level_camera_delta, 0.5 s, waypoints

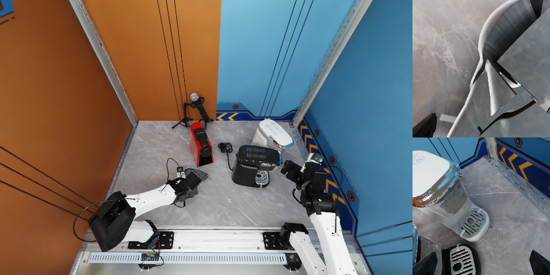R 402 689 378, 23 53 82, 86 27 -42, 95. L -127 868 356, -8 87 49, 98 -1 18, 95. Camera 896, -1 78 63, 100 1 0

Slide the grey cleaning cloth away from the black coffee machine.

L416503502499498501500
